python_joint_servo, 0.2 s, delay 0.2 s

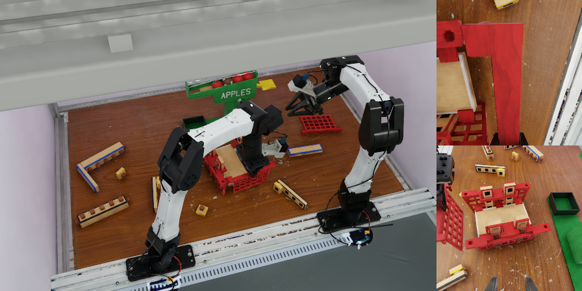R joints -2 88 82 -80 -57 -88, 283 -184 253, 11 83 -55, 99 -9 5, 24. L joints -64 106 97 -78 3 19, 151 -18 151, -2 -7 -100, -99 -12 3, 12. Camera -598 311 1164, 65 -19 -74, -27 -96 1
right.servo_j([-0.041, 1.537, 1.438, -1.391, -0.998, -1.535])
right.gripper.move(0.024)
left.servo_j([-1.108, 1.853, 1.701, -1.365, 0.048, 0.337])
left.gripper.move(0.012)

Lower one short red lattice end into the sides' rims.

right.servo_j([-0.037, 1.551, 1.434, -1.448, -1.048, -1.550])
right.gripper.move(0.025)
left.servo_j([-1.095, 1.884, 1.722, -1.400, -0.001, 0.298])
left.gripper.move(0.000)
